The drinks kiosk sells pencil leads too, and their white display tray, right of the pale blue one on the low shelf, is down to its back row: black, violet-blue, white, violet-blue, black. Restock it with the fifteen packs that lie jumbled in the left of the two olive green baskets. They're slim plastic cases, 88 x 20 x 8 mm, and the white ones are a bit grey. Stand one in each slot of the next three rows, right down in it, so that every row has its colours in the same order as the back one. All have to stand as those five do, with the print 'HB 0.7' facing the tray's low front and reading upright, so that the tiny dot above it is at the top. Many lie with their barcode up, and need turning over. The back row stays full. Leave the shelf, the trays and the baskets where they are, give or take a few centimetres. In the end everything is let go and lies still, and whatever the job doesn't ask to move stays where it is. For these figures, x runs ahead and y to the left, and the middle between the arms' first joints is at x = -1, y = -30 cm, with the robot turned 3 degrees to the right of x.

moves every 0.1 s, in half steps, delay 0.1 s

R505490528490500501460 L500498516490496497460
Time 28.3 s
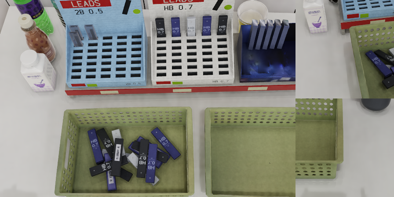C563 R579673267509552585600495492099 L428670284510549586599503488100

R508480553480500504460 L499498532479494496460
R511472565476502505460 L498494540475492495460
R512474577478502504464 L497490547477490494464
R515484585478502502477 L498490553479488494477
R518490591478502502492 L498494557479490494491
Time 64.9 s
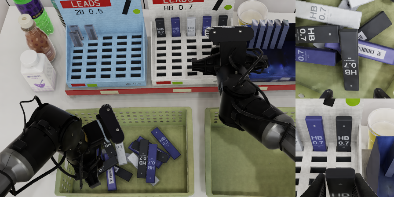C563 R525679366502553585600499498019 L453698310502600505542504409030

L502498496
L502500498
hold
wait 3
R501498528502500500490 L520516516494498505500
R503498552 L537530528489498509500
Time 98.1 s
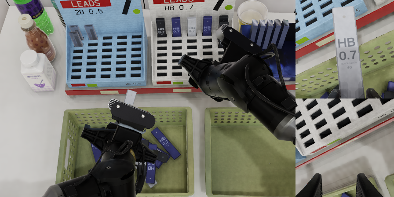C563 R511676343476585547579545459025 L471684324492570571587539471019

R445458435477494531500 L546466501525542509500
R452460443481492526500 L542470498523538508500
R459462450484492522500 L536472496519532506500
R470468461488494515500 L530478497514524503500
R474470467491494513500 L528478495512522501500
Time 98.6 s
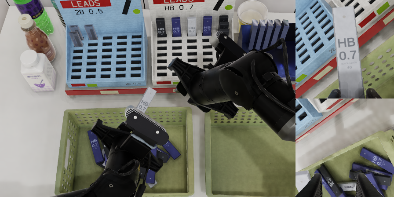C563 R503671334461585534571552453025 L477681324504560580575551459019

R477472468493492513500 L526480495510520501500
R479472470493494513500 L525480493510520501500
R479472472493492511500 L523482493510518501500
R481474472495494509500 L523482493508518499500
R481474474495494509500 L524482495508518499500
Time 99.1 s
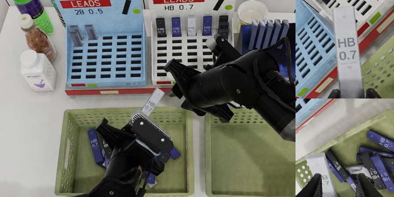C563 R500668331455584529569554451025 L480680324509556583570556455019

R481476474495494509500 L523482493508518499500
R485476475495494509500 L519484494508514499500
R488480479497494506500 L518486496506510497500
R490480483498494504500 L514486497504508496500
R492482485500496504500 L512488497504506496500
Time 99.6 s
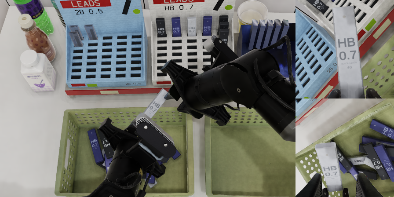C563 R498667329452584527567554450025 L481679323513554583566558453019

R493482487500496504500 L512488497504506496500
R493484487500496504500 L512488497502506496500
R495488488 L510490499502506496500
R497492492 L508492499
R498496496 L504494500
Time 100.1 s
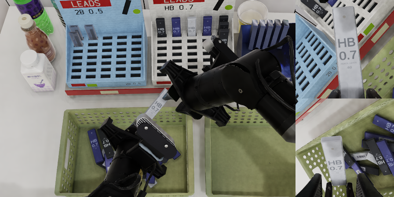C563 R497665327451583526567555451025 L482678323515553584566558451019

R500498498
hold
hold
hold
R489514509504494500510
R479526514506492497510
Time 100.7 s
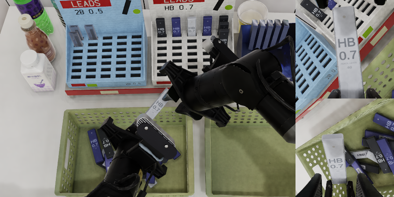C563 R497665327450583526568556452027 L483677323516552584565558451019

R474534519508490497505
R478532518506494499500
R482530520
R484530518
R484534516500500498500
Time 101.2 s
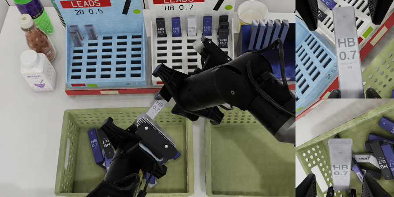C563 R494668329449582527570557457034 L483677323516552584565558451019

R485532512
R487530511
R487526513
R489524513
R489524513
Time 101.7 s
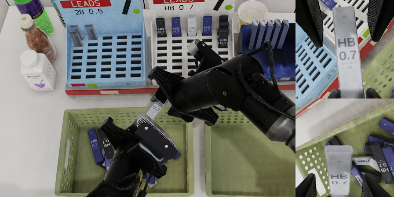C563 R492671329450583526571556457034 L483677323516552584565558451019

R489524513
R491522511
R493520509
R495516509
R497514508
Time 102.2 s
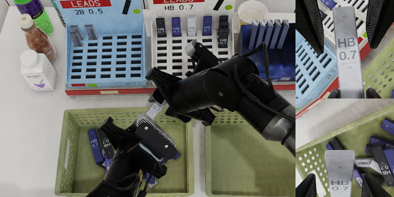C563 R491673330450583526571556457034 L483677323516552584565558451019

R497514508
R497514508
R499514508
R500510504
R500506502
hold
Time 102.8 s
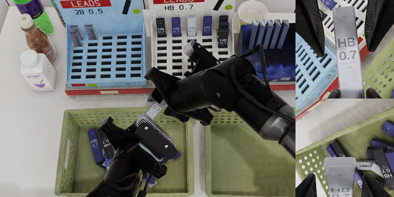C563 R490674331450582526571557457034 L483677323516552584565558451019

hold
hold
hold
R500500500500500500478
R500500500500500500478
R500500500500500500488
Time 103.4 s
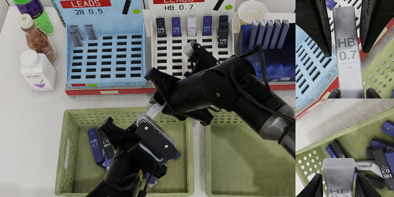C563 R490674331450582526571557457021 L483677323516552584565558451019

R502500500500500500493
R502500500500500500493
R500500500500500500493
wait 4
L500500500500500500514
L500500500500500500512
L500500500500500500507
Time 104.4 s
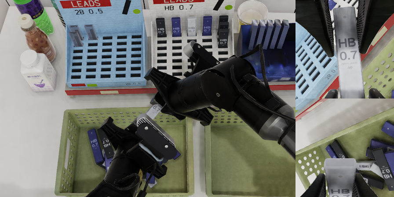C563 R490675331450582526571556457019 L483677323517552584565558451026

hold
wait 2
L499492486
L497482472
R511502513511498489490 L480482464494492497500
R521504524522496478490 L462486464487482493500
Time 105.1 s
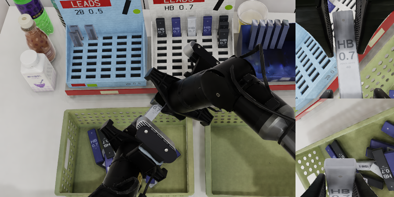C563 R490675331450583526571556457019 L483676320518552583565557450030

R526502533531496471504 L453496473481476490500
R526496539535496468500 L450506481476474486500
R525488544537498468490 L454512485472474485500
R525486546537498468490 L456514487472472483500
R527486547537500468504 L458514486472472483500
